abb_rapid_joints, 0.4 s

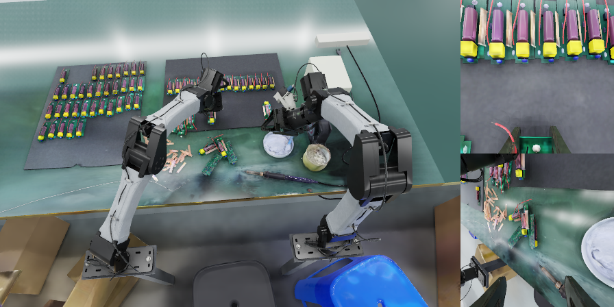R joints 4 96 70 -46 -41 5, 346 -175 144, 18 67 -72, 16 -74 -65, 57. L joints -31 149 128 -37 -13 -29, 553 15 37, 57 -8 -82, -1 -100 9, 29. Camera -134 -18 870, 48 -3 -87, -8 -100 -1
T_ROB_R: MoveAbsJ [4.0,96.3,69.6,-45.9,-40.7,5.0], vmax, fine, tool0;
T_ROB_R: g_MoveTo 57.4;
T_ROB_L: MoveAbsJ [-31.5,148.9,128.4,-36.8,-13.2,-28.6], vmax, fine, tool0;
T_ROB_L: g_MoveTo 29.4;

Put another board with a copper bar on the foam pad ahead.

T_ROB_R: MoveAbsJ [15.7,94.6,66.2,-39.1,-30.8,23.1], vmax, fine, tool0;
T_ROB_R: g_MoveTo 57.9;
T_ROB_L: MoveAbsJ [-31.4,149.1,125.9,-34.4,-12.7,-28.3], vmax, fine, tool0;
T_ROB_L: g_MoveTo 18.0;
